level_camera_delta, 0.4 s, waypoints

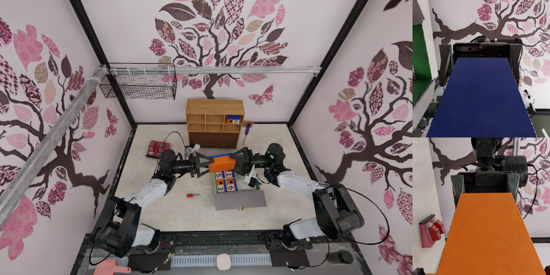R 116 637 384, -100 1 -3, -1 -100 0, 92. L 25 634 371, 99 1 10, 1 -100 -1, 64. Camera 890, 1 77 64, 100 -1 0

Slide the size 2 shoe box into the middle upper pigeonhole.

R517496499498499501501 L498499500501500500495
